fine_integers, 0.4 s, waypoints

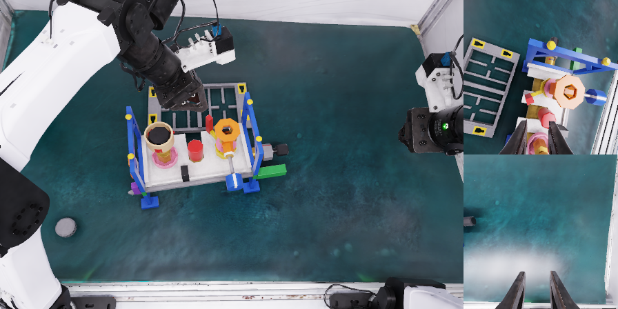R 271 -317 226, 40 0 -91, 0 -100 0, 27. L 345 50 213, 1 -52 -85, -92 -34 20, 20. Camera -14 21 724, 44 -5 -90, -2 -100 5
27113,-31731,22592,-30726,56,-6498,2711,34511,4963,21272,22142,-14665,4264,1990

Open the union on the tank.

27086,-31727,22577,-30724,65,-6495,2653,34092,6478,19088,22671,-12902,2634,0
